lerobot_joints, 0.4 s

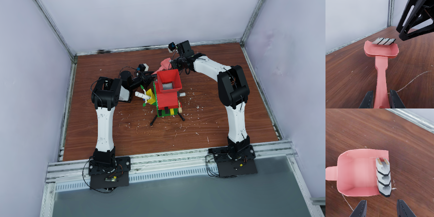R joints 24 122 95 -21 1 -6, 515 -79 99, 61 24 -76, 46 -88 9, 35. L joints -15 137 66 63 44 6, 491 58 53, 51 -85 -10, -86 -52 0, 18. Camera -199 45 936, 46 -2 -89, -9 -100 -2
{"right_j1.pos": 24.0, "right_j2.pos": 121.6, "right_j3.pos": 94.5, "right_j4.pos": -21.5, "right_j5.pos": 1.4, "right_j6.pos": -6.3, "right_grip.pos": 39, "left_j1.pos": -14.6, "left_j2.pos": 137.5, "left_j3.pos": 65.7, "left_j4.pos": 62.8, "left_j5.pos": 44.4, "left_j6.pos": 6.2, "left_grip.pos": 21}

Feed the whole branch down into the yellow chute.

{"right_j1.pos": 24.0, "right_j2.pos": 121.6, "right_j3.pos": 94.5, "right_j4.pos": -21.5, "right_j5.pos": 1.4, "right_j6.pos": -6.3, "right_grip.pos": 40, "left_j1.pos": -14.7, "left_j2.pos": 138.4, "left_j3.pos": 65.9, "left_j4.pos": 61.7, "left_j5.pos": 44.7, "left_j6.pos": 6.4, "left_grip.pos": 0}
